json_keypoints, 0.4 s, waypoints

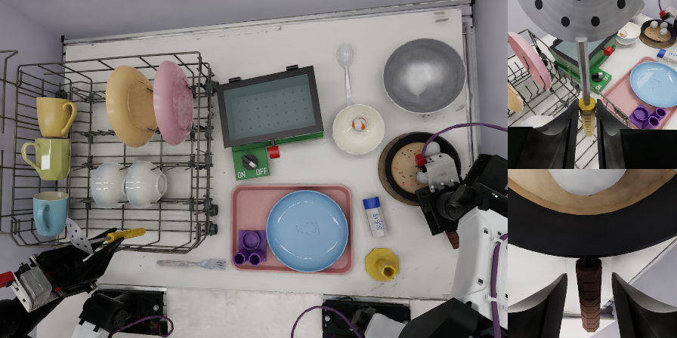R 234 -480 31, 0 0 -100, 33 -94 0, 47. L 215 157 331, 70 -70 -13, -71 -71 -1, 16. Camera 288 -206 876, 8 19 -98, 0 -98 -19
{"right": {"points": [234.0, -479.7, 151.0, 222.9, -448.6, 30.9, 245.0, -511.6, 31.1]}, "left": {"points": [130.4, 241.5, 346.9, 201.9, 144.7, 331.3, 227.3, 170.1, 331.5]}}

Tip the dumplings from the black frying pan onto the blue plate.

{"right": {"points": [235.1, -480.1, 147.0, 223.3, -449.4, 27.0, 245.8, -511.6, 27.1]}, "left": {"points": [130.1, 241.4, 346.8, 207.3, 150.4, 331.2, 221.5, 164.5, 331.3]}}
